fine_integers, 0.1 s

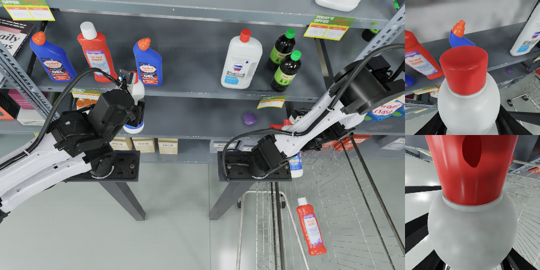R 116 -405 -408, 14 23 -96, 22 -96 -19, 64. L 176 143 -200, 83 -22 -51, -28 -96 -4, 61. Camera -253 10 476, 42 -9 -90, -2 -100 9
11649,-40454,-40796,-29035,-2993,-2342,6377,17586,14344,-20003,26141,-4011,14886,6061

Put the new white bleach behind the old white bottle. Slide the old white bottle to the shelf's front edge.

17547,-35351,-35901,-28693,-2498,-5010,2368,17708,14207,-19171,25621,-3727,15259,2014
